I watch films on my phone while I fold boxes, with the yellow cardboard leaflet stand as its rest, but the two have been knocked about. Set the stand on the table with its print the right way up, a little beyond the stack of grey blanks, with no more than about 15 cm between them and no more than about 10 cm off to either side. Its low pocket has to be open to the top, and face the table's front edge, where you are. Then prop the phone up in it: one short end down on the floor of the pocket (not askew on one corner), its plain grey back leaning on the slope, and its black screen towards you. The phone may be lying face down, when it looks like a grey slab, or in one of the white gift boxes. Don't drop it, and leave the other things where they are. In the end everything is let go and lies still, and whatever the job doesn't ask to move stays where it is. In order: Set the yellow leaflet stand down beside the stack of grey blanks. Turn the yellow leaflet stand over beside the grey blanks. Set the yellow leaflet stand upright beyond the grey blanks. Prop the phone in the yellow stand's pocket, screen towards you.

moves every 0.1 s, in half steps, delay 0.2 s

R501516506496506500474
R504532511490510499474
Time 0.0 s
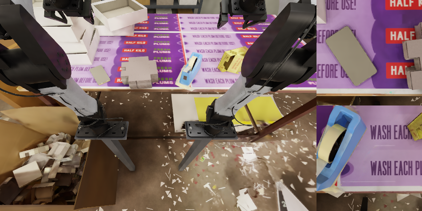C556 R564563379497590544600502503092 L429560378499588547600501500092

R513540522491524496488
R519540533494532494500
R527540538497544490500
R532544539497552490500
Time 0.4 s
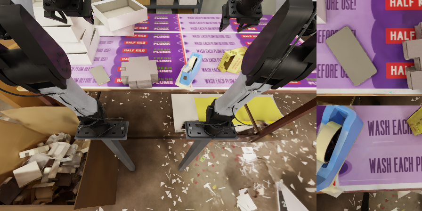C556 R565568381500592540600501498067 L429560378499588547600501500092

R535548540497558488500
R534548538499560487500
R533546536504560484500
R533546536509560483500
